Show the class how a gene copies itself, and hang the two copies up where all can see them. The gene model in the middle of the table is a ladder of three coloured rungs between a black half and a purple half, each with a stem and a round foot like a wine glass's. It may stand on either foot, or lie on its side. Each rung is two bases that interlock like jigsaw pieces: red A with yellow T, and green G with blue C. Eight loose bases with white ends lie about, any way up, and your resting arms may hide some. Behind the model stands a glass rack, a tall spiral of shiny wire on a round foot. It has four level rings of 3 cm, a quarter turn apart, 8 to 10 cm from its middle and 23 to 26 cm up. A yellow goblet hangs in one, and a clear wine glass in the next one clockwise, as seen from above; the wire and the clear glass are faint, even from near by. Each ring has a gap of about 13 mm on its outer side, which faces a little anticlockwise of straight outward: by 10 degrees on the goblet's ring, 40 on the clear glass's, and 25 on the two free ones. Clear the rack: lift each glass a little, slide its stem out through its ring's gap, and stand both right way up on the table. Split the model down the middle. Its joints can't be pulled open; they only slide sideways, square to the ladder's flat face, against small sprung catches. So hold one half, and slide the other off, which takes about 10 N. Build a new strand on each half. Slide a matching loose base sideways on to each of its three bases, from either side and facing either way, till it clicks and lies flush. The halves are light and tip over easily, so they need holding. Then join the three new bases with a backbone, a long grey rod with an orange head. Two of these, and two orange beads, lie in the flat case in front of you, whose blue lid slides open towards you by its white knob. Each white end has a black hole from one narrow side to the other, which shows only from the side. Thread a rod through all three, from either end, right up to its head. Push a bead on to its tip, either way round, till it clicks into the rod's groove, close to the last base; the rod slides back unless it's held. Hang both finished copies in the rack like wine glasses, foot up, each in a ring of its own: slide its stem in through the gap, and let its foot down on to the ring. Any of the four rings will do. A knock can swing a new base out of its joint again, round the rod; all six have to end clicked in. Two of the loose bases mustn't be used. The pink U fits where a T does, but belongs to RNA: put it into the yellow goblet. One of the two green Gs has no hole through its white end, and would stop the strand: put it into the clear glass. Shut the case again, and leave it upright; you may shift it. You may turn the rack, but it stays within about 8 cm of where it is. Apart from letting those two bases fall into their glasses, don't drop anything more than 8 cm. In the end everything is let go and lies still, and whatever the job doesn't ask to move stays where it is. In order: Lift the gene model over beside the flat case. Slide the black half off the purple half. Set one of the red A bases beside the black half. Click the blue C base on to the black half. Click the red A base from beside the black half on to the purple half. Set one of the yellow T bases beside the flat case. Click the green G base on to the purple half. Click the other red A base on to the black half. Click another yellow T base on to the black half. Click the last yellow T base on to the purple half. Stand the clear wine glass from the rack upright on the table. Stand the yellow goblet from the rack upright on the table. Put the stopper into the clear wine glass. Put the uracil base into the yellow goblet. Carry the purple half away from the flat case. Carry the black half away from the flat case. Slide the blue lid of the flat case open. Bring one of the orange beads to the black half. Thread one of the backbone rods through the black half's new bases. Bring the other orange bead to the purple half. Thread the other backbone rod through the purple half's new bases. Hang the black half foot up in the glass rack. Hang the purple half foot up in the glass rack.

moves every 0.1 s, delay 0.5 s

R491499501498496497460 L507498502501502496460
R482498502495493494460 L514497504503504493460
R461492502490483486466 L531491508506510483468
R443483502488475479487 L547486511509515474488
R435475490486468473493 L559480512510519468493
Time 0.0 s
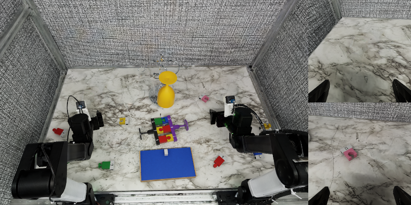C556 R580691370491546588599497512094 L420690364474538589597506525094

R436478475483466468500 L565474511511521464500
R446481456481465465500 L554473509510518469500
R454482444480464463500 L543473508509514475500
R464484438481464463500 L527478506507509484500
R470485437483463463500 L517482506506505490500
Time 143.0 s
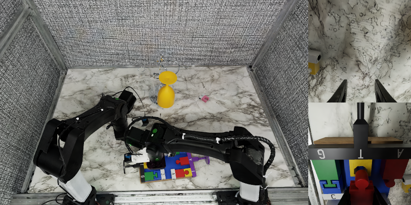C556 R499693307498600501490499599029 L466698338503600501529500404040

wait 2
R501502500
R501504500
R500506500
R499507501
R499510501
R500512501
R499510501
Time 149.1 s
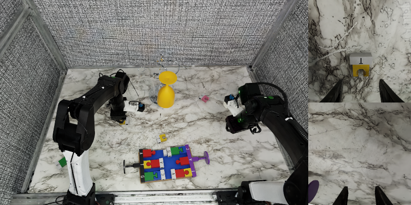C556 R585679339497598519597499523040 L460698363504600500503500400053

R501487502506501501500
R500489502505501500500
R501492502503501500500
R501496502
R501497502
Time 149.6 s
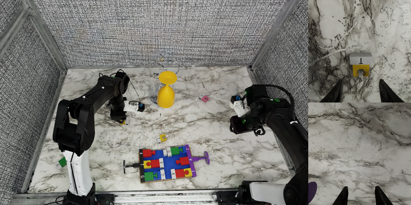C556 R586678338496598520598500520040 L460698363504600500503500400053

R501497502
R501497502
R501497501
R500498501
hold
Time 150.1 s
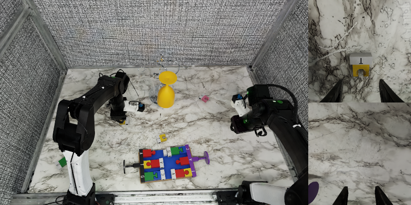C556 R586676338496597524598500519040 L460698363504600500503500400053

hold
hold
hold
L499507500
L498514500
L498517500
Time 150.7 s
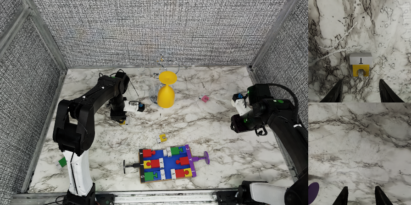C556 R586675339496597525598500519040 L460698363504600500503500400053

L499516503
L501514505
L501514506
L501514505
L501515504
L501514503
L501513503
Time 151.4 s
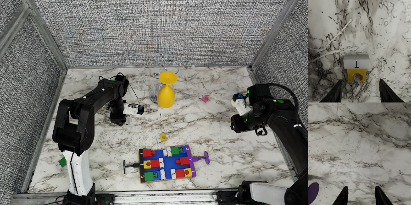C556 R586675339496597525598500519040 L460702361504600499504499400053

L501510503
L501508503
L501506503
L500506502
L500506502
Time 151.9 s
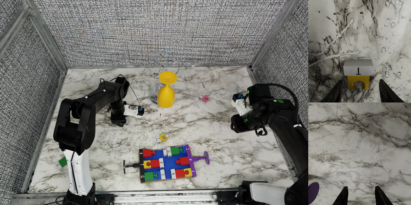C556 R586675339496597524598500519040 L460705362504600500504499400053

L500506501
L500505501
L500503501
hold
hold
hold
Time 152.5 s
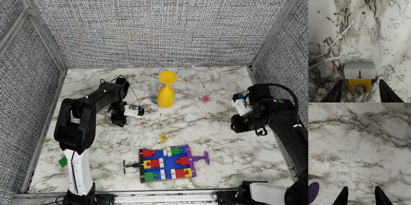C556 R586675339496597524598500519040 L460707362504600500503500400053

hold
L500500500500499501460
L500500500500499501460
L500500500500499500465
L500500500500499500471
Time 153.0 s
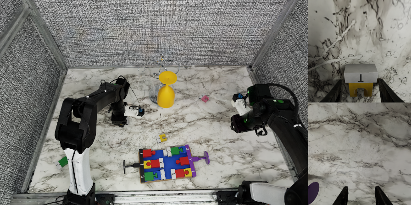C556 R586675339496597524598500519040 L460708362504600500503500400053

L500500500500499500471
L500500500500500501471
L500495500
L500491500
L504480497
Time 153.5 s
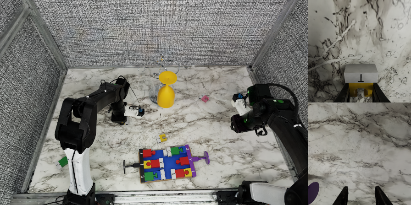C556 R586675339496597524598500519040 L460708362504600500503500400029

L507470494
L519461484501498500490
L531454474502498500490
L536453468503498500490
L534458466503497500490
L527466466502496500490
L516477474501495501490
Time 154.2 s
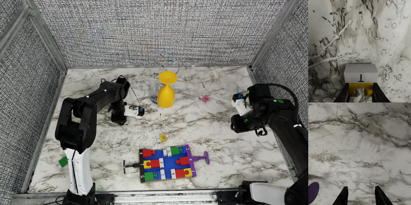C556 R586675339496597524598500519040 L460706361503600497504497400029

L517480474501495501490
L521481473501495501490
L527480468502496501490
L521481474502497500490
L519481474502496500490
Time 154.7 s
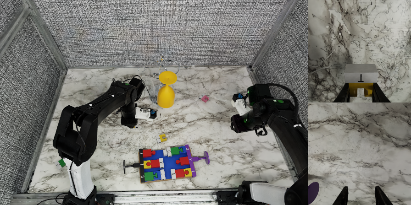C556 R586675339496597524598500519040 L475694350503600499503499400029

L520482473502495500490
L524482468503495500490
L521483473503496500490
L518484472503496500490
L517485472503495500490
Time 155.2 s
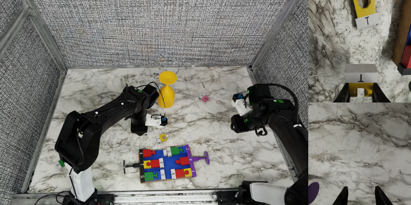C556 R586675339496597524598500519040 L485691339502600497505497400029

L517485471503495500490
L514485475503496499490
L509491480503496499490
L505496485503496499490
L505499487503497499490
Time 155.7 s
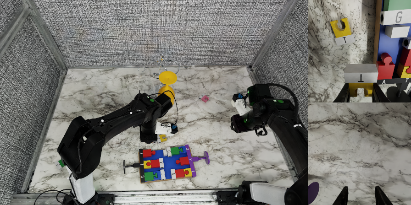C556 R586675339496597524598500519040 L494689329500600497508497400029

L506496491504498498490
L505497497505499497490
L503498501505499497490
L502499502504499497490
L503498503504500496490
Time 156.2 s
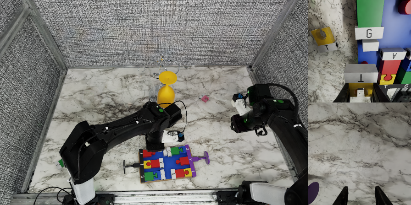C556 R586675339496597524598500519040 L499690320498600496511496401029

L503498503504500497490
L503498503504500497490
L503498503504500497490
L502497502504500497490
L502495502504500498490
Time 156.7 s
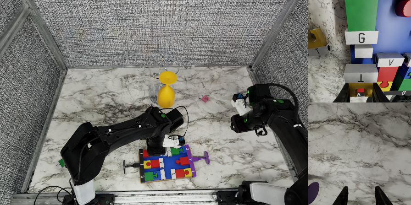C556 R586675339496597524598500519040 L500693318498600496512497401029

L502493502504500498490
L502492502503500498490
L502492502503501498490
L502492502503501498490
L502492502503501498490
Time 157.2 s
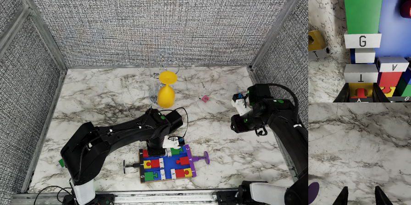C556 R586675339496597524598500519040 L500695318499600497513497401029

L502492502503501498490
L502494501
L501497501
hold
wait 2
L500503500
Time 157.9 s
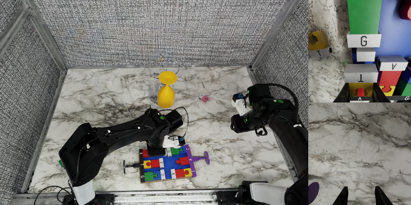C556 R586675339496597524598500519040 L500693319500600500512500401029

L500506500
L500508499500501499490
L499510499
L499510499
L500509500
L500512500
L500513500
L500513500
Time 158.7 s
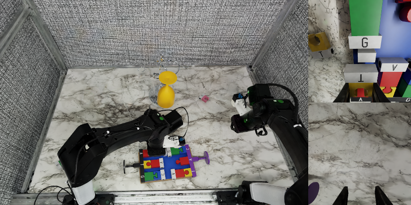C556 R586675339496597524598500519040 L501694319501600501512501401029

L500512500
L500514500
L499513499
L499509499
L499505499
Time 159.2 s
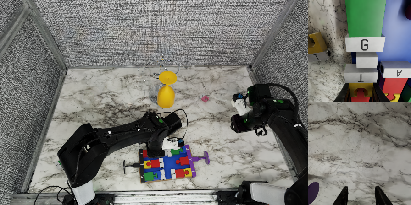C556 R586675339496597524598500519040 L500697318501600501512501401030

L499505499
L499505499
L500505499
L500505500
L500505500
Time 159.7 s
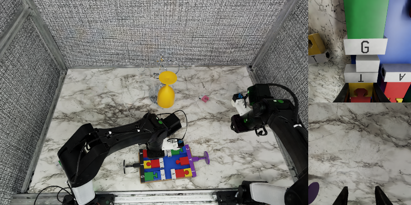C556 R586675339496597524598500519040 L500699318502600502512501401030

L500505500
L500505500
L500505500
L500504499
L500503499
L500503499
L500503499
L500503499499500501514
L499503498499500501511
L499503499499500501510
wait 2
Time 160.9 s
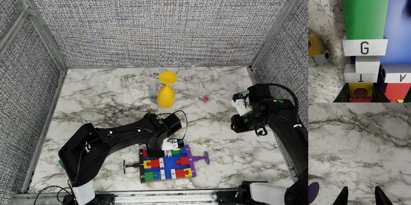C556 R586675339496597524598500519040 L500699318502600501511501401030

hold
L500497499
L500496499
L500489499
L500482499
L500475500
L500470500
L499467499
L498466499
L504471510500496499500
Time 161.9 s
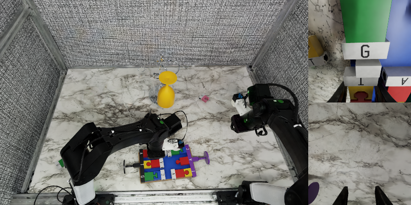C556 R586675339496597524598500519040 L501700319501600500511500401040

L510475522500493498500
L515487532500490498500
L513499535499489500500
L510505531499489501500
L509502525499490500500
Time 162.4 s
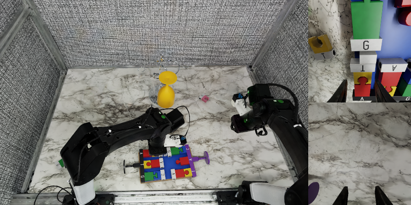C556 R586675339496597524598500519040 L503691320501600500511500401040

L506502519500492499500
L504503514500493499500
L502505510500494499500
L503505510501495499500
L504502510502496498500
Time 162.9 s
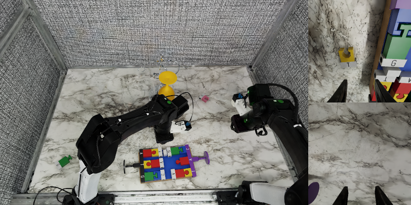C556 R586675339496597524598500519040 L509692334502600500521500402040

L504499509502496498500
L504499508502496498500
L503500506502497498500
L502502505502497498500
L501502504502497498500
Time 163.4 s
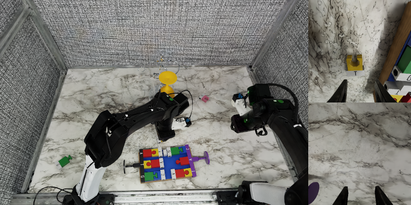C556 R586675339496597524598500519040 L510696337501600499525499403040

L499501503501497499500
L498500501
L498498501
L497498501
L497498501
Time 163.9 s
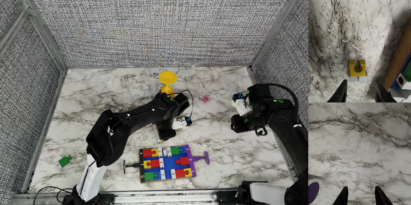C556 R586675339496597524598500519040 L512698339503600501526500403040

L497498500
L498498500
L499498499
L500497500
L500497500
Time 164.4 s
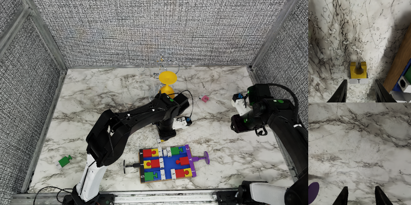C556 R586675339496597524598500519040 L512698339503600501527500404040

L500497500
L500497500
L500497500
L500497500
L500497500
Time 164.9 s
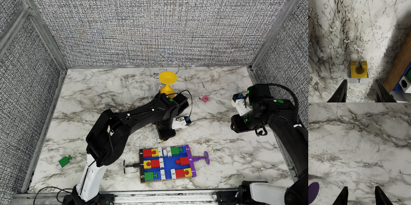C556 R586675339496597524598500519040 L511699339503600501529500404040

L500497500
L500498500
L500498500
L500498500
L500498500
L500498500
L500498500
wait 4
L499508501500500500513
L498514502500500500513
L499517503500500500508
L501516505
L503516505
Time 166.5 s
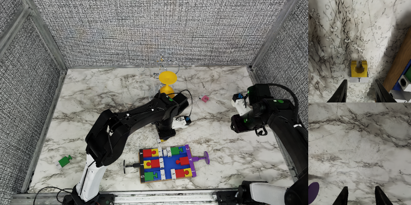C556 R586675339496597524598500519040 L511698339503600501529500404040

L503517504
L502517504
L503517504
L502519503
L501519502
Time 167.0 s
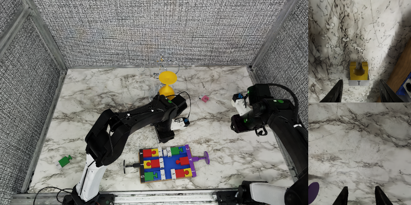C556 R586675339496597524598500519040 L510702339503600501529500404053

L501518502
L501516502
L500515502
L500515501
L499515501
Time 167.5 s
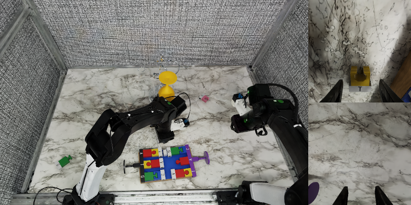C556 R586675339496597524598500519040 L510704339504600502529501404053

L499513500
L499509500
L500503500
hold
hold
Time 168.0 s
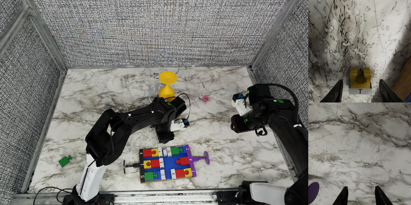C556 R586675339496597524598500519040 L510705340504600502529500404053

hold
L500500500500500500460
L500500500500500500460
L500500500500500500465
L500500500500500500471
L500500500500500500471
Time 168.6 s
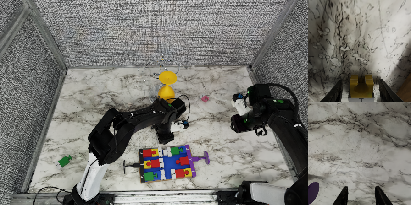C556 R586675339496597524598500519040 L510708340503600501529500404053

L500500500500500500471
L500495500
L500491500
L502479497
L504466495500501500490
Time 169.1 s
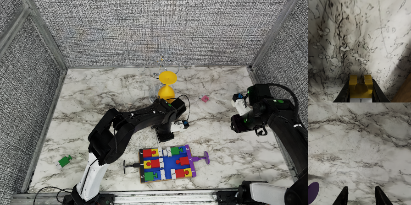C556 R586675339496597524598500519040 L510708340503600501529500404029

L512454483501503499490
L517446472502504498490
L519450459502505497490
L519455455502504497490
L517462457502503497490
L510472470
L508476469501500497490
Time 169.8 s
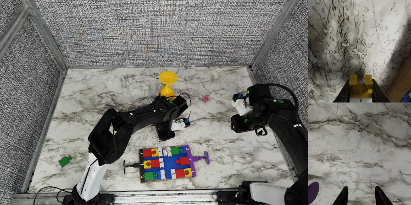C556 R586675339496597524598500519040 L512701337502600499526499404029

L508476467501501497490
L509475464501501496490
L508477469501501496490
L505487474501500497490
L502494480
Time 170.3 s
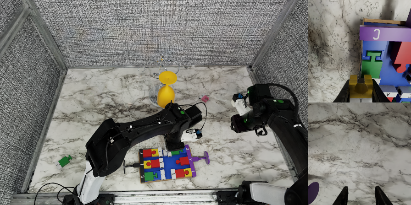C556 R586675339496597524598500519040 L519693323503600500518500402030

L502497483501499497490
L505493488502499496490
L506492493502500495490
L506492497502499494490
L504495498502499495490
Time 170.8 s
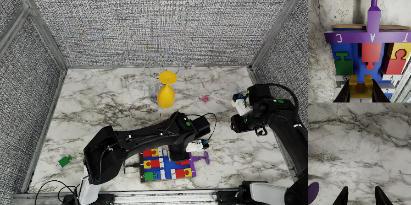C556 R586675339496597524598500519040 L521690311503600500515499401030

L504495498502499495490
L505494499502499495490
L506493499502499495490
L505493499502499496490
L505492498502499496490
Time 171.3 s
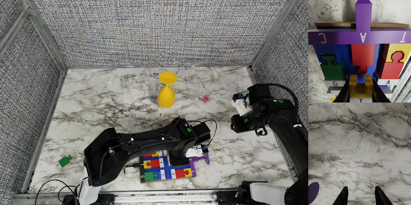C556 R586675339496597524598500519040 L522693309502600499514499401030

L504492498501499496490
L503492498501499497490
L503492498501499497490
L503492497501499497490
L503492497501499497490
